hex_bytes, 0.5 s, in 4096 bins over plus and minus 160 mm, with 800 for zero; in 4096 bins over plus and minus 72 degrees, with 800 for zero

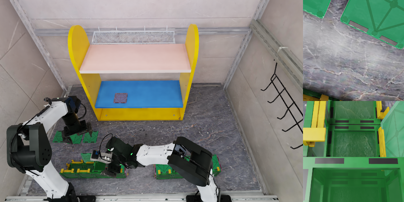R -230 810 280, -74 67 0, 0 0 100, 81. L -368 789 407, 5 99 -15, 90 2 43, 93. Camera 888, -1 77 64, 100 1 0

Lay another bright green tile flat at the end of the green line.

80080080080080080046172080B76B7D680CCF5011
